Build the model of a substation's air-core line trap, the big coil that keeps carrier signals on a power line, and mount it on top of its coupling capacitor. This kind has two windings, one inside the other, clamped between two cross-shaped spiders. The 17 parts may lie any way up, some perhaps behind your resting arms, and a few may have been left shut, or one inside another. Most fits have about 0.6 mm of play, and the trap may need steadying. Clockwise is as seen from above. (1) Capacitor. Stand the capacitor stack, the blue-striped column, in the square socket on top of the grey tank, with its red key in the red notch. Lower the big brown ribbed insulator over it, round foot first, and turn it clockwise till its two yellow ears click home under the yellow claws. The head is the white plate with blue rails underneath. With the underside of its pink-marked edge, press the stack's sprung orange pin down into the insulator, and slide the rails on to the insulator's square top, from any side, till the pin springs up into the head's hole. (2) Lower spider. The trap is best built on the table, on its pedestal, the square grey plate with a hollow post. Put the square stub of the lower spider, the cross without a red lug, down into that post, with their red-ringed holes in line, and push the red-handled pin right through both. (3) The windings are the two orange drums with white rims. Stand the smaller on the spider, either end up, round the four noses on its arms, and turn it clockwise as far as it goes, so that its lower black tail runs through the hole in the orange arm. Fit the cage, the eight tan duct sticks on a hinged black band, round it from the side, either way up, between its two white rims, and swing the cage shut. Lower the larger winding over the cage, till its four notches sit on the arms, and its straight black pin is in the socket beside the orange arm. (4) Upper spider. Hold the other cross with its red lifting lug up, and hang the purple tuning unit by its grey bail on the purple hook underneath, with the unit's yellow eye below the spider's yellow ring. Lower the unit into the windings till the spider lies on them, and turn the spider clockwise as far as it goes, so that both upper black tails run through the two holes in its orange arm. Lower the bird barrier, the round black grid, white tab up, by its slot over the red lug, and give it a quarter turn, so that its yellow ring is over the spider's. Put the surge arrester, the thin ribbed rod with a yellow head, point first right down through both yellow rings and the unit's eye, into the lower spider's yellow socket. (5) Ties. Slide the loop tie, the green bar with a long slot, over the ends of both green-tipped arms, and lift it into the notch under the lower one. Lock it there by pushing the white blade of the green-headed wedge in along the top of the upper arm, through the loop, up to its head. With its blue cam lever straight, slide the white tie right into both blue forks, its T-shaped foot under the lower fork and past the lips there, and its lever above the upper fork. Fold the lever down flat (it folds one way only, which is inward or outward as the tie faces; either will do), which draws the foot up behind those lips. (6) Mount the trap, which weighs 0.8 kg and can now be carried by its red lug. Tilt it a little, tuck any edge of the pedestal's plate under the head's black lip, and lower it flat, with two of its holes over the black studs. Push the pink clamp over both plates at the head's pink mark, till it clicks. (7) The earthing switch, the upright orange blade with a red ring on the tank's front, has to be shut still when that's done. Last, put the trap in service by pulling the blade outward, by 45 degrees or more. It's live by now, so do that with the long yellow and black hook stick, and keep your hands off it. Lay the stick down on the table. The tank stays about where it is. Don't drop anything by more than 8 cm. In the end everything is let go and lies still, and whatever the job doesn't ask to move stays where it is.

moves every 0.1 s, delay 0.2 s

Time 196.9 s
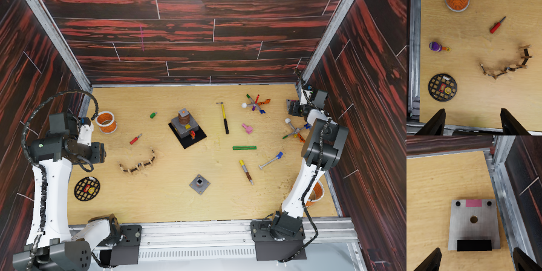C559 R622725424507571570599501489077 L410681337496593537599501510064

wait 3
R500508507501500500500
R500514512
R500516512
R500516511501500500500
R501510510
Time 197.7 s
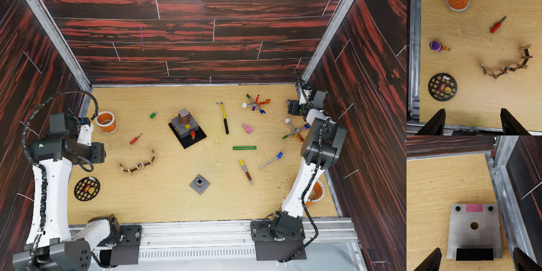C559 R622728427507570571599500490077 L410681337496593537599501511064

R503504510
R503503509
R502504508
R502505507
